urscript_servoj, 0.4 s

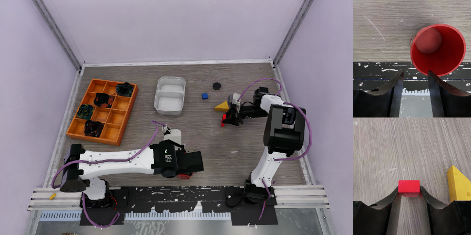R joints -11 109 66 -49 -65 -92, 343 -231 61, 15 89 -43, 98 -18 -1, 25. L joints -83 95 84 -75 -31 -82, 95 7 155, 50 -1 -87, 1 -100 1, 36. Camera -141 -35 952, 49 3 -87, -1 -100 -4
servoj([-0.1983, 1.8941, 1.1554, -0.8540, -1.1258, -1.6033]) # right
rq_move(185) # right
servoj([-1.4560, 1.6584, 1.4697, -1.3037, -0.5327, -1.4342]) # left
rq_move(154) # left

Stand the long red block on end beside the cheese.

servoj([-0.1990, 1.9047, 1.1494, -0.8335, -1.1494, -1.6079]) # right
rq_move(255) # right
rq_move(153) # left
